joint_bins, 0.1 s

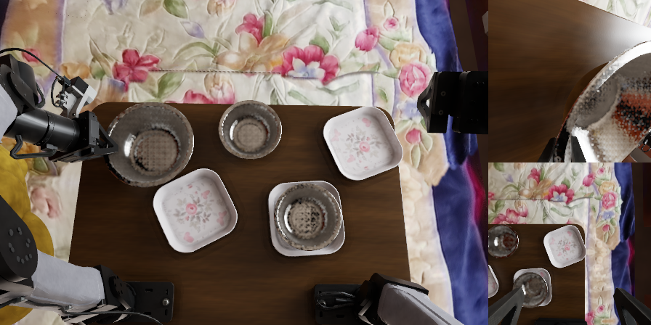R joints -14 76 98 -85 -7 -11, 271 -272 314, 45 2 -89, -1 -100 -3, 92. L joints 22 100 66 -63 28 15, 278 261 74, 5 -48 -88, 14 -87 48, 15. Camera 64 7 747, 27 -1 -96, 1 -100 1

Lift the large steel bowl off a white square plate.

128 128 128 128 128 128 255 129 129 126 132 127 126 0
